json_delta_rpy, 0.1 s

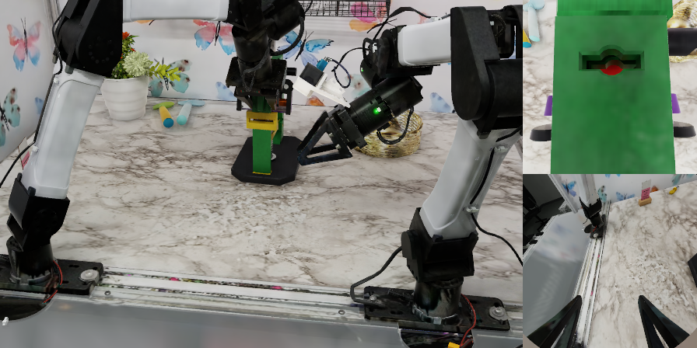R 150 -102 178, -22 80 -55, 96 7 -28, 74. L 370 -2 169, 49 -4 -87, -7 -100 0, 36. Camera -722 -154 617, 87 12 -48, 14 -99 0

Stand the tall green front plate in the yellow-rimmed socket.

{"left": {"position": {"x": -0.4, "y": -1.2, "z": -0.2}, "rotation": {"roll": 0.1, "pitch": 0.0, "yaw": -0.3}, "grip": 0.65}}
